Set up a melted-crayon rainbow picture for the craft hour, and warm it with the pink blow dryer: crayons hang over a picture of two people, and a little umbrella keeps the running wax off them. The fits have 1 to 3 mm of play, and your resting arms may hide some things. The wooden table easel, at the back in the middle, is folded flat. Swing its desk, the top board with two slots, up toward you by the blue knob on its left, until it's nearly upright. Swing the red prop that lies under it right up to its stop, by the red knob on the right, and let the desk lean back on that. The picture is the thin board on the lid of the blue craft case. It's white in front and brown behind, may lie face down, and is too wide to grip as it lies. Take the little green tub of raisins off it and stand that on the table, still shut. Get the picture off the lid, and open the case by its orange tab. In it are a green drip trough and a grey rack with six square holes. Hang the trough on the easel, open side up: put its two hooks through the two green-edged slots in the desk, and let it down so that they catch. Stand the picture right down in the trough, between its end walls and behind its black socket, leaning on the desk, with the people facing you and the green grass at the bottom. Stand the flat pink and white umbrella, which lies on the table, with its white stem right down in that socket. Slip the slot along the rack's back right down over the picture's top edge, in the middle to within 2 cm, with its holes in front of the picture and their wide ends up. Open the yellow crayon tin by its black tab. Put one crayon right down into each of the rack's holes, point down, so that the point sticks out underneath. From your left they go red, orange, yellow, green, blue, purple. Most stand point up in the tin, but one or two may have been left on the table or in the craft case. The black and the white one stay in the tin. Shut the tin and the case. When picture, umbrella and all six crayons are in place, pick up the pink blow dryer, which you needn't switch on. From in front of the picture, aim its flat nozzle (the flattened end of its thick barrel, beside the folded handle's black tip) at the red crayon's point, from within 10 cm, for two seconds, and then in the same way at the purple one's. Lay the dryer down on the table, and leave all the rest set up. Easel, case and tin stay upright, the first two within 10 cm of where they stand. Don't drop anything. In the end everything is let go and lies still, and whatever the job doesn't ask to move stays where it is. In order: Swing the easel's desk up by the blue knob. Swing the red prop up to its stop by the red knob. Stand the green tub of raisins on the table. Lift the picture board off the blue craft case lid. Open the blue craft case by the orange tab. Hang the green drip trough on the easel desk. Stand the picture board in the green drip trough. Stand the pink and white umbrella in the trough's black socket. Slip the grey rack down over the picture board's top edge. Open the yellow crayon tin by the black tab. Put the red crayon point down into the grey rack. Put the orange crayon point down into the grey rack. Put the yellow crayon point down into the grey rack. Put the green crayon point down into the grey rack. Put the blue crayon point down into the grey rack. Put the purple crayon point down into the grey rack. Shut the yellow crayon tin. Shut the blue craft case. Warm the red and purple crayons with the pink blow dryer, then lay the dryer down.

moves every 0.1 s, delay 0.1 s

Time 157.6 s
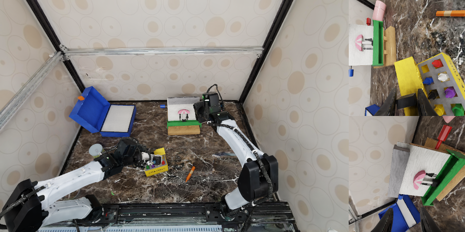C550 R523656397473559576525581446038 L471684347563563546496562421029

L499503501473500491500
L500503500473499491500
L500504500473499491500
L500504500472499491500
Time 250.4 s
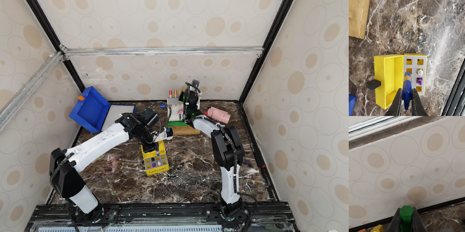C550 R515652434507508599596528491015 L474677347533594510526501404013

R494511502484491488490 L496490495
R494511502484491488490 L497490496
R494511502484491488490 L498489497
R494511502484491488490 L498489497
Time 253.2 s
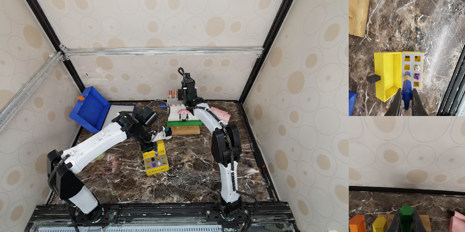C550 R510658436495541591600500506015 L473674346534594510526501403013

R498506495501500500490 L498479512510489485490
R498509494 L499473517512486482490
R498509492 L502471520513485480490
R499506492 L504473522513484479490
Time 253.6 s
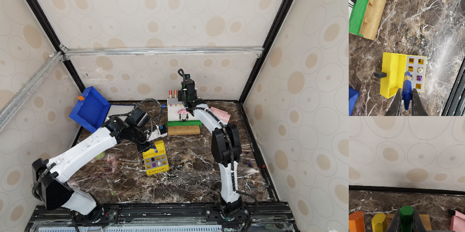C550 R510659436495541591600500506015 L471668347543587521535506406013

R500506492 L504473522513485478490
R500506493 L504471524513485477490
R500507493500500499514 L504469525514486476490
R500507493499500499510 L505468525514486475490
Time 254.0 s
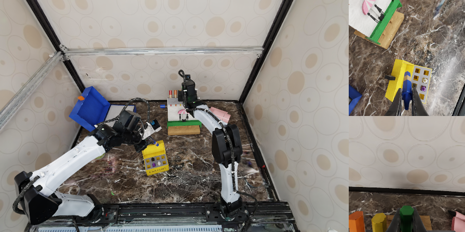C550 R510659436495539592600500506015 L470662351555575538548509413013

R500506493499500499507 L504470524514487474490
R499498494 L504470525514488473490
R500491483 L503469525515489473490
R501484472 L504468525516489472490
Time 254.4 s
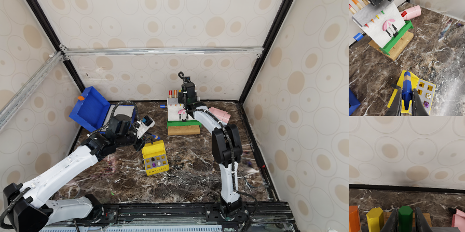C550 R511662435495541591600500505024 L470658355563557552560506420013

R499477463500501503500 L504468525517490472490
R497469461499501507500 L502467524517491471490
R494463467497503515500 L501467525518491470490
R493464471493505521500 L500466523518492470490
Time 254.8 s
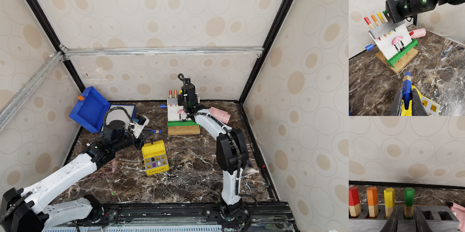C550 R509656425493540591600502506024 L470656360568537563568501426013

R489469472490506525500 L500466522519494469490
R485471470488506527500 L498465521520494469490
R480474463487504528500 L498468521520496470490
R478475458487503528500 L497470519519497471490
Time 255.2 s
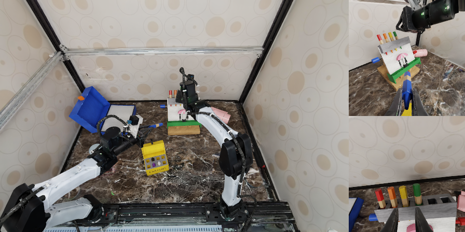C550 R505646417489546588596526499024 L469653366570508571572492431013

R484481465489502522500 L497469514516498476490
R483483464489502520506 L496468510516498478490
R481485463489502520506 L496469508516499478490
R482486465489501518500 L495477508514499481490
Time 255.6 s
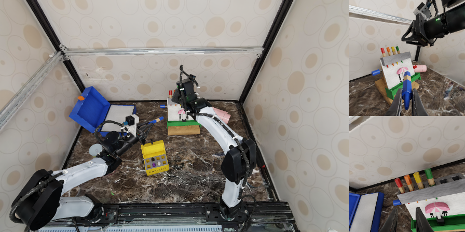C550 R500642408482550585590542494027 L469649370569489572571488430013

R480483462489501520500 L495485507509499486490
R480479460488502521500 L495484502507499490490
R483481463489502519500 L496484501506499493490
R480482460488502519500 L497490502504499495490
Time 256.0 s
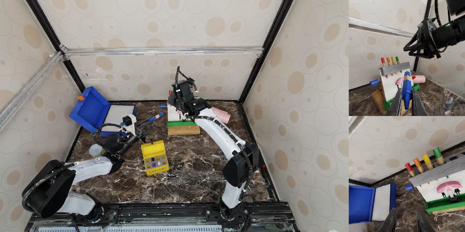C550 R493639399474555579582556488029 L469646371567477571569485430013

R481484459486503519500 L497495503502499497490
R484486464487503516500 L498499503
R485490464485504517506 L499501503
R488495465484506517506 L500502502
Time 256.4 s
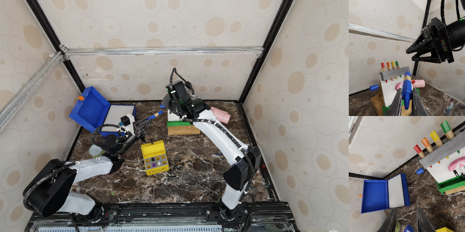C550 R486635389467558574572567480030 L468644371566472570569485429013

R491497470486505515500 L500502502
R492500474486506515500 L500501502
R494501478487506514500
R495502480488507513500
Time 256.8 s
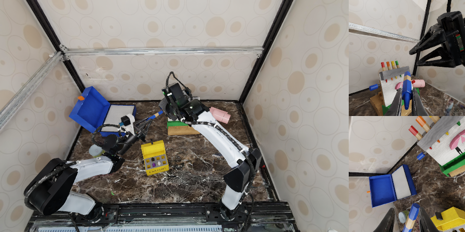C550 R482636382462563568561572467034 L468644371566473570569485429013

R496502482490505511500
R497504484490504509500
R498506485491504507500
R498507486491504507500
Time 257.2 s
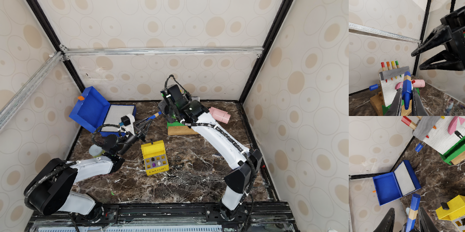C550 R481636379460564565551575458034 L468644371566473570569485429013

R497508485491503506500
R498507486491503506500
R499504487492503505500
R500503488494502503500
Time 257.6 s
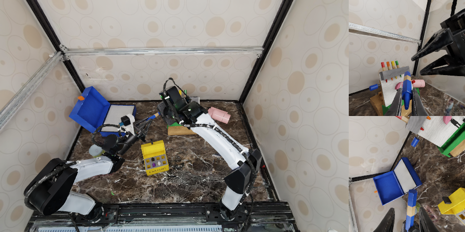C550 R479638377458566563545575452034 L468644371566473570569485429013

R501502490495501502500
R502502491496500501500
R503501492497500501500
R503501492
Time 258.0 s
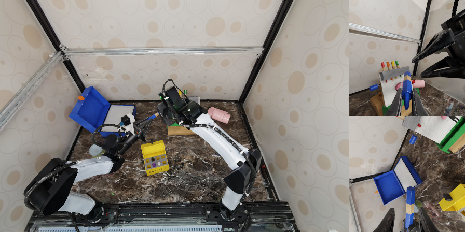C550 R479639376458566562543575449034 L468644372566473570569485429013

R503501493
R501500495
R500501498
hold
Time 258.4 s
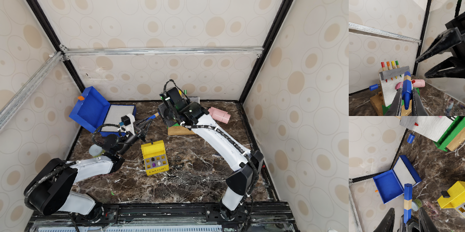C550 R480639375458567561542574448034 L468644372566473570569485429013

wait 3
R497507507
R494513513
R493514514
R490515517
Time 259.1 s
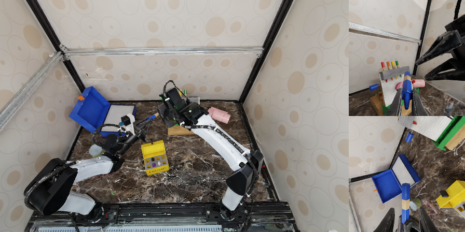C550 R479640374457568560543574447034 L468644372566473570569485429013

R489516518
R490516518
R493514516
R494512515
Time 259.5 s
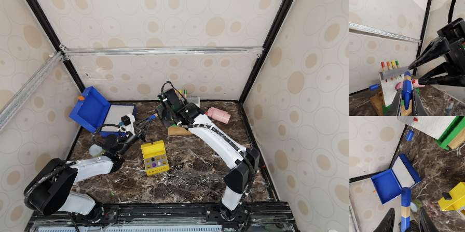C550 R477643376457568560543574447034 L468644372566473570569485429013

R495511515
R494512516
R494514516
R494515516
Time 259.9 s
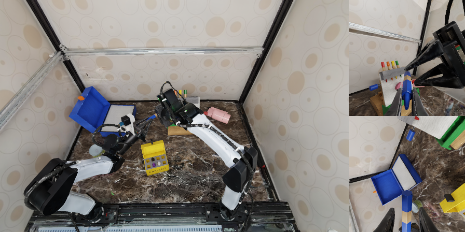C550 R476644378457567560542574447034 L468644372566473570569485429013

R495512514
R496510513
R497508511
R498508511
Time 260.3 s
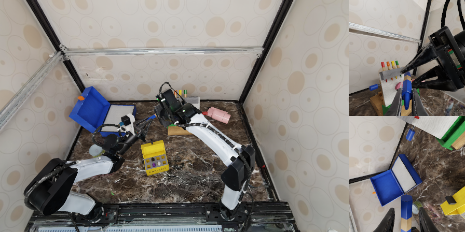C550 R475645379457567560542574447034 L468644372566473570569485429013

R498507511501501499492
R498507510501501499492
R499507509501501499484
R500503506501500499484
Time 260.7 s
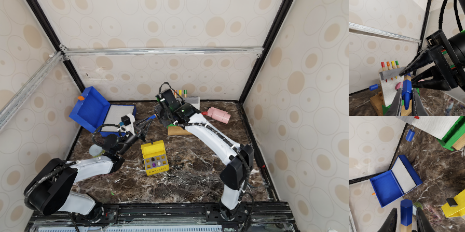C550 R474647381457568560542574447025 L468644372566473570569485429013

R501500503501500500486
R501500501501500500490
R501500501500500499491
R501500501500500499495
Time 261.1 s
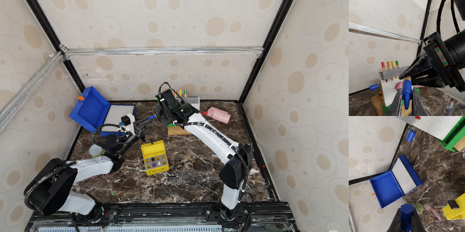C550 R474647382457567560542574448013 L468644372566473570569485429013

R501500500500500499495
R501500501500500499495
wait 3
L500500499500500500524
L500500499500500500524
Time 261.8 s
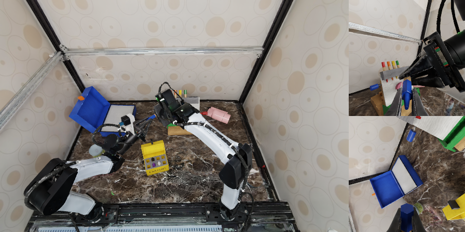C550 R474647382457567560542574448013 L468644372565473571570485430017

R502500500 L500500499500500500518
R500497498
R499495497
R499495498
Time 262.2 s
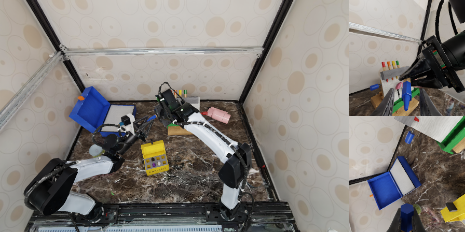C550 R475648382458568560544573448013 L468644372565473571570485430035

R499496498
R499497498
R499497498 L491503490
R500497499 L483507481
R500497499 L481515473495500503500
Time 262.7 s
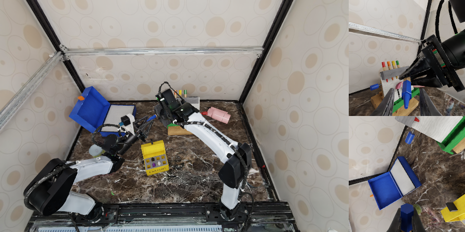C550 R475648382458568560544573447013 L467645371565473571570485430035

R500497499 L484518471491501505500
R510495509506500499490 L494523475484502509500
R519493518512500496490 L501534480478502514500
R527491527519499492490 L505547485472501518500
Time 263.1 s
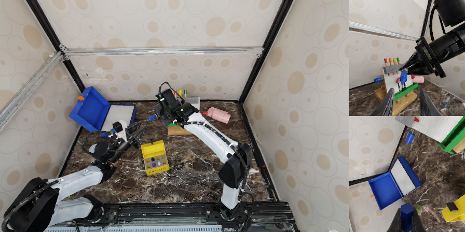C550 R475648383458568561543574448013 L461644362566477572570484431035

R533487535523499490490 L507555487470501521500
R524486528519498492490 L505546494476500517500
R522484528520498491490 L502543493478499518500
R523485529521498489490 L502542490478500519500
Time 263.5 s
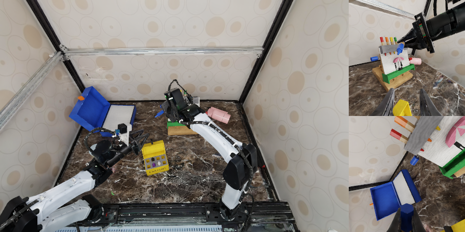C550 R484647391464561571549577459013 L464654357569502572571478433035

R519488522517498490490 L501531490483500516500
R524487527519499489490 L500528488484500517496
R526484529521499487490 L499532487483501519500
R521487522517499489490 L499526489486501516500
